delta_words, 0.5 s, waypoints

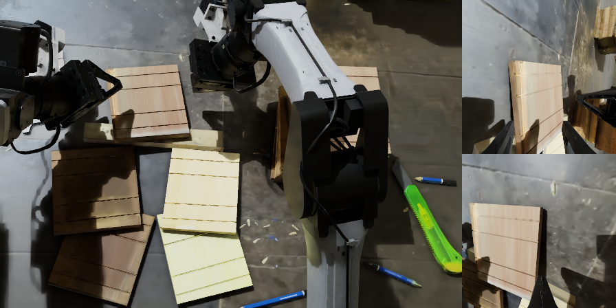R 57 812 464, -40 92 3, 91 39 18, 0. L -88 807 438, 62 64 46, 65 -74 16, 52. Camera 871, 12 91 39, 99 -14 0

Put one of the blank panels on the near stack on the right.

R down 13 near 1 tipnear 2 cw 1 tipleft 1 L right 3 down 6 near 1 tipaway 1 cw 1 tipright 1 close 1
